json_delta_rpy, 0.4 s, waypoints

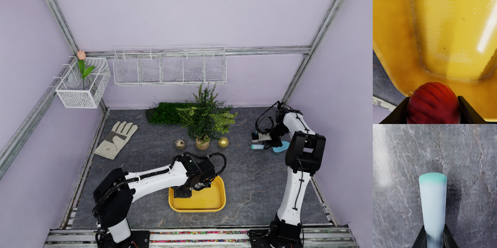R 426 -372 23, -2 22 -98, 100 0 -2, 20. L 191 82 83, 23 22 -95, -97 -1 -24, 56. Camera -121 46 879, 64 0 -77, -1 -100 -1

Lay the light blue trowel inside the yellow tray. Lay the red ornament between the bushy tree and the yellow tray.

{"right": {"position": {"x": -3.4, "y": -1.0, "z": 62.1}, "rotation": {"roll": -0.3, "pitch": 0.0, "yaw": -0.3}, "grip": 0.11}, "left": {"position": {"x": -3.6, "y": 3.9, "z": 34.5}, "grip": 0.50}}
